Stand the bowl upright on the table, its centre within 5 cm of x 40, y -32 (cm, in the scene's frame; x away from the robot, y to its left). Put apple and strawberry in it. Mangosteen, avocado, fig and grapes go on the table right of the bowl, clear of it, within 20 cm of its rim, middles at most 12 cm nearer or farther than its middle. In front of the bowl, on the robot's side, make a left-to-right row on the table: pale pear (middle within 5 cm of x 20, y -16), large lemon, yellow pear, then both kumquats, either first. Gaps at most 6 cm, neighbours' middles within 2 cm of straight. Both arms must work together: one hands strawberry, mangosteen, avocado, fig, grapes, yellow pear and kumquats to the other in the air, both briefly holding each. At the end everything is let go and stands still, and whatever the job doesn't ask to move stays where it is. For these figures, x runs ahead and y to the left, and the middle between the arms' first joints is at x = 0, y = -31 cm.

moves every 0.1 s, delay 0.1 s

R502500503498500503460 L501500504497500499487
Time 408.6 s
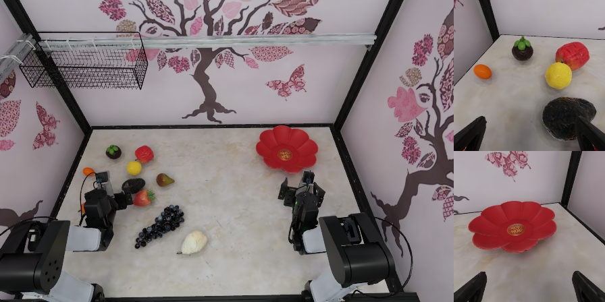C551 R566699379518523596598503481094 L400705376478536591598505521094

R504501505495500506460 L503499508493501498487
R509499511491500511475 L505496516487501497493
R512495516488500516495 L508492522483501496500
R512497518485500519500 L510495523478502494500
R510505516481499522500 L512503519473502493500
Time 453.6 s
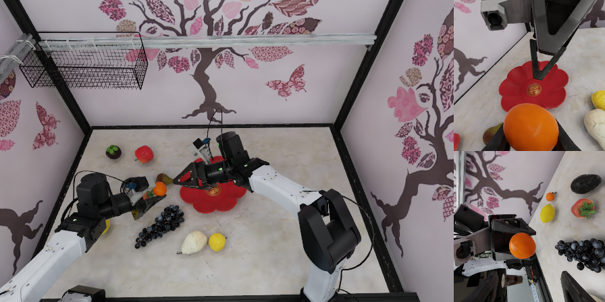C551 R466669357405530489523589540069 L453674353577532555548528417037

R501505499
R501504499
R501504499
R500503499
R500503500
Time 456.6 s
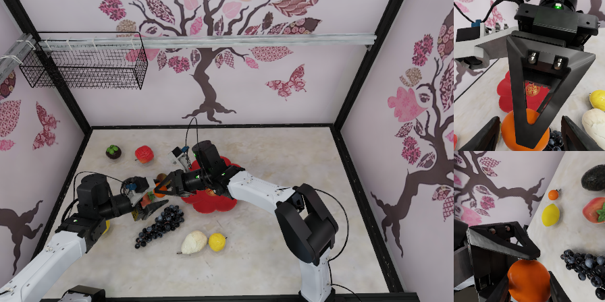C551 R450675354406531487524589538038 L453675353578532554547527416064

R518502508503497495490 L482493490496498504500
R528509505506494489490 L476495490492497508510
R536518496507491484490 L474503492488497511510
R539526482507488480490 L479520504481496515506
R541530474507487477490 L482535513476495518500
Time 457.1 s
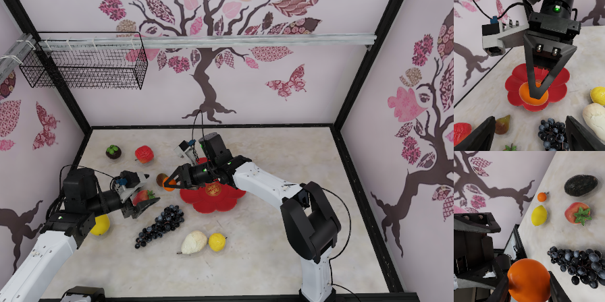C551 R458677359409540489532584544038 L447668353574537556549528417074

R542529470508487476490 L485545522474494520500
R543524470509487476490 L485546525475493521500
R545519471510487477490 L486543526477493521500
R546514472511487477490 L486541527478493522500
R546511472511487478490 L485540527478493522500
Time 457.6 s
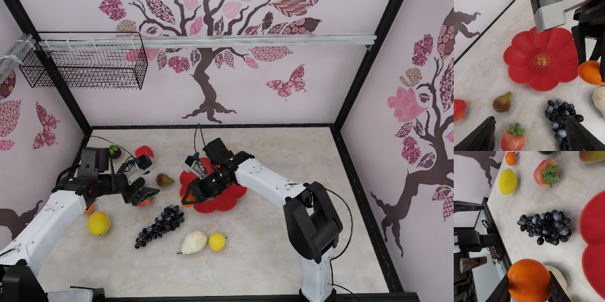C551 R471690352427566482549568555038 L444679365561564547550515415074

R546513472511488477490 L485540527478493522500
R547516471510488477490 L484540524478493522500
R548521468509488475490 L484540521478493521500
R548522468508487475490 L484537516478493520500
R547522467508487475490 L484534512479493518500
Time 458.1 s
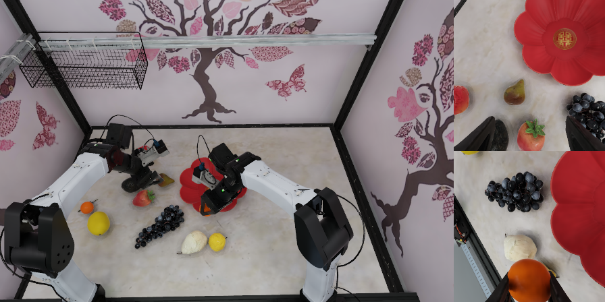C551 R486696347450585487558544569038 L442689381542584535553508416074

R546520468508487476490 L484531507481494516500
R545518470508488476490 L485528503482495515500
R540515473507489479490 L486526499483496513500
R537513476506490481490 L488524498484496512500
R528508480503493486490 L489520492487497509500
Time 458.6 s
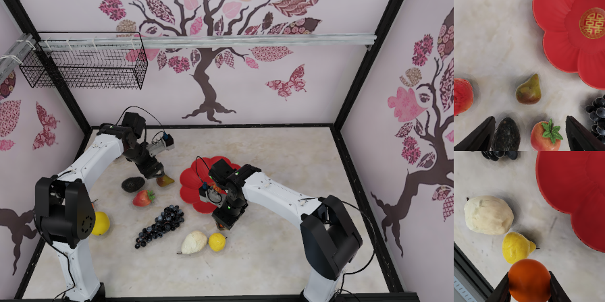C551 R499704340476597493558520579038 L440695390527593524557505418074

R525506482502493488490 L490519491488497508500
R523505482502493489490 L491518491488498508500
R521504481501494490490 L492516493490498507500
R520503481500494491490 L493518493490498507500
R518502482500495492490 L492517490489498507500
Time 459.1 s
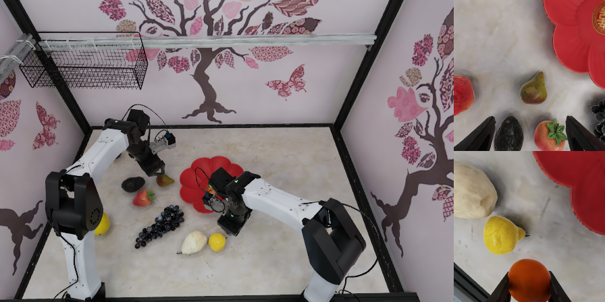C551 R505707338488599498556509582038 L439697392522596520559503419074

R518502481499495492490 L493516492490499506500
R517502481499495493490 L493515491491499505500
R517501481499495493490 L493515488491499505500
R516501482499495494490 L493513488492499505500
R515501483499495494490 L493513490493499504500
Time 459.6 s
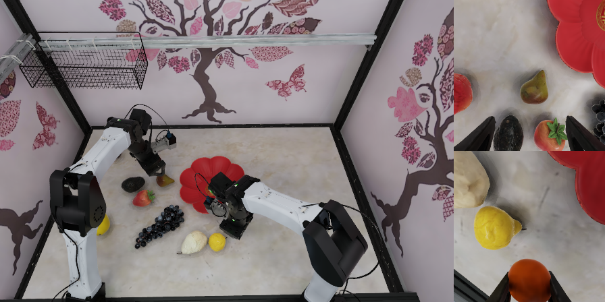C551 R508709336494600500555504584038 L438698393520596517559502420074

R515501483499495494490 L494513490493499504500
R514500483498496495490 L495512491494500503500
R512499484498496496490 L496508493496500503500
R510498485498497497490 L498503496
R509498485497497497490 L499501498
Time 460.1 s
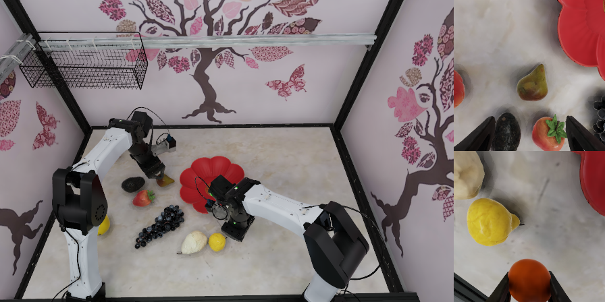C551 R509710336497600501554501584038 L437701391517598512560500420074

R509498485497497497490
R509498485497497497490
R509499487497497497490
R507499491498498498490
R504500495
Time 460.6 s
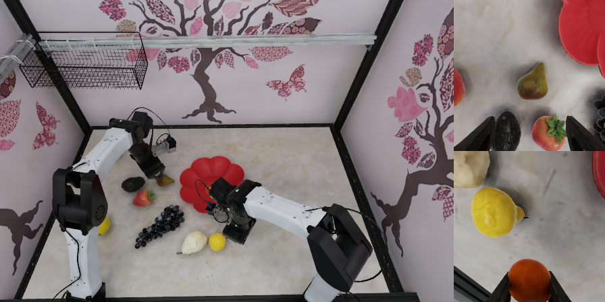C551 R511709333499600500552501586038 L437701391516598512560500420074

R502501497
hold
hold
hold
hold
hold
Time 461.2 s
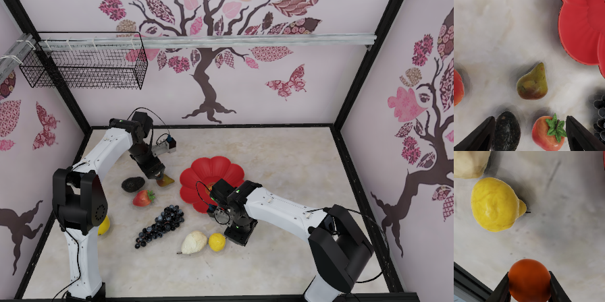C551 R512709332500600499551501586038 L437702391516598512560500420074

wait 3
R498507501 L501508500
R497514502 L503516500
R496523503 L505527502500501499500
R495529505 L506531506
R494530505 L507534510
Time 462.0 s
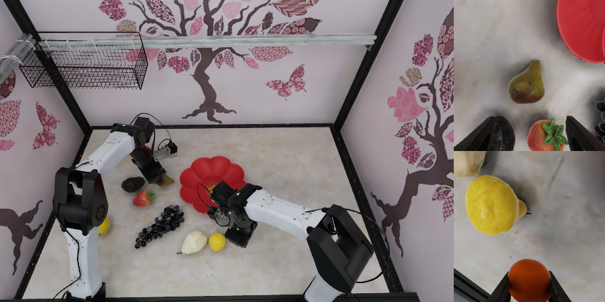C551 R512712331499600499551501586038 L437707389515598509559498419074

R494529505 L508538511
R494519505 L508535511
R495512505 L507530511
R497507503 L505518510
R498507502 L503509509
